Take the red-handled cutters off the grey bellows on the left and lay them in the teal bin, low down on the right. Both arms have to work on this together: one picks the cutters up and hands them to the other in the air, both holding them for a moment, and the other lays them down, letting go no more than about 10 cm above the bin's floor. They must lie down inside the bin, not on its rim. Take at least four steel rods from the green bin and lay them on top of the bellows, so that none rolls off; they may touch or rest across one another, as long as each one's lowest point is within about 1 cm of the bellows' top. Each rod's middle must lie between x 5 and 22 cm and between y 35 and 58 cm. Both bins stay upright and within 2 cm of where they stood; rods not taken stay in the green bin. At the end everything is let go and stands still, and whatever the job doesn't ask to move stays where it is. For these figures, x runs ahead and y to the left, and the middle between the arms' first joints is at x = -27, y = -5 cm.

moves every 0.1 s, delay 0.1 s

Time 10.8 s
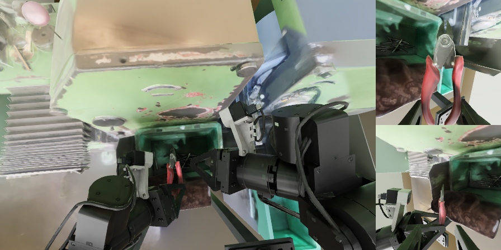C578 R516591248432572512573568506045 L504609233558576530574436520047

R494501498498498502500 L506471518517500496490
R496500498 L505475516515500496490
R497499499 L504482513511500497490
R499498500 L503488510508500498490
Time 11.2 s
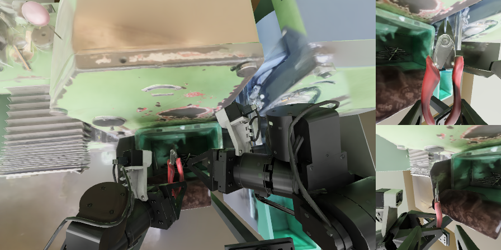C578 R514592248431571509572569506045 L505604236559571538573433514047

R500498500 L503492507505501498490
L502495504
L501498502
hold
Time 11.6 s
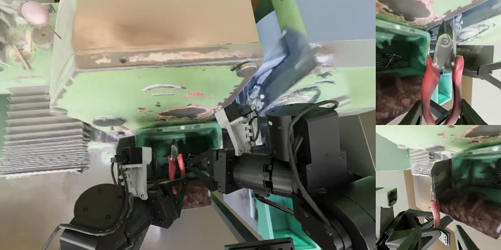C578 R514591248430571509572570506045 L505602238560568541572431510047

hold
hold
hold
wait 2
R498501501
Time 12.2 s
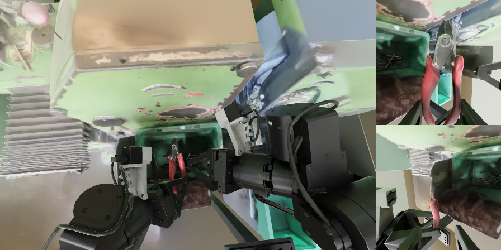C578 R514591248430571509572570506045 L506601238560568542572431510047

R495503501
R488508503
R483514505
R480520507
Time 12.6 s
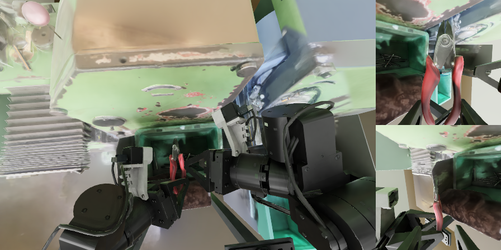C578 R513591247430571509571570506045 L506601238561568541571431509047

R481525507
R484526508501503498500
R485525509502503498500
R489521510502504498500
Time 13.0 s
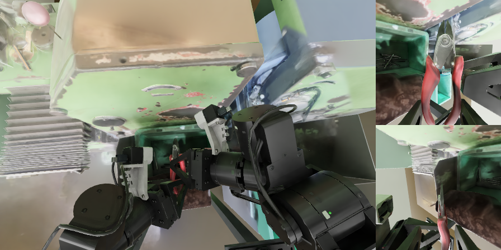C578 R506596247429570506570571507045 L506601238561568541571431509047

R493517510502503498500
R498513508502503498500
R501511506502503498500
R502510504502502497500
